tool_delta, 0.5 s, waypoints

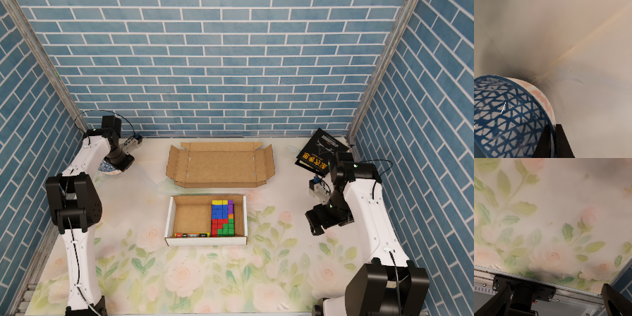R 260 726 352, 0 100 -1, 94 0 35, 88. L -434 837 658, -15 94 30, 83 28 -49, 7. Camera 895, 0 77 64, 100 0 0

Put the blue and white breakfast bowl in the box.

R500500500500500500499 L503593399501504506493
